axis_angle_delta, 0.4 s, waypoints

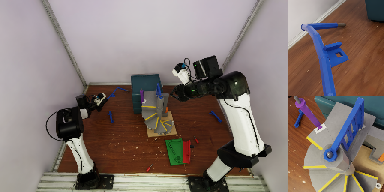R 301 -100 409, 46 50 -73, 57 -80 -19, 27. L 513 333 77, 73 -61 -30, -68 -66 -31, 9. Camera -110 35 874, 64 1 -77, 2 -100 0

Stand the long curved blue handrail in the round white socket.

right position: 0.5 -2.6 -1.4; rotation: -0.16 -0.44 -0.88 6.2; gripper: 2.7
left position: 0.0 -0.3 2.2; rotation: -0.30 0.78 0.56 3.9; gripper: 0.0
